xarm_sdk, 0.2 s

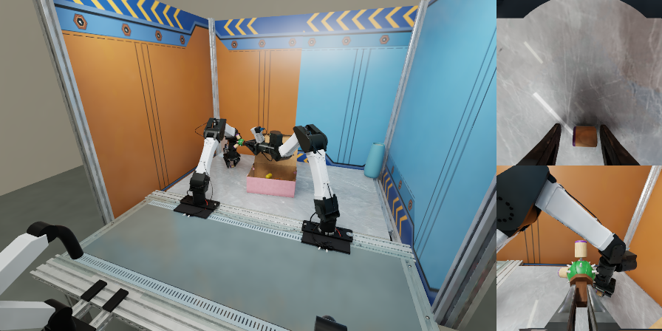R 320 172 242, 18 98 5, 97 -19 17, 14. L 476 350 14, 13 16 -98, 78 -62 1, 49. Camera -828 -270 634, 86 33 -39, 36 -93 0
right.set_servo_cartesian([320.2, 172.4, 242.0, 74.7, -80.1, -175.3])
right.set_gripper_position(124)
left.set_servo_cartesian([475.7, 349.9, 14.2, 179.5, -11.9, 51.6])
left.set_gripper_position(447)

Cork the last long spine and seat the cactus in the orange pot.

right.set_servo_cartesian([320.2, 172.4, 241.8, 74.6, -80.1, -175.2])
right.set_gripper_position(0)
left.set_servo_cartesian([467.9, 357.7, 45.8, 178.4, -10.5, 41.4])
left.set_gripper_position(450)
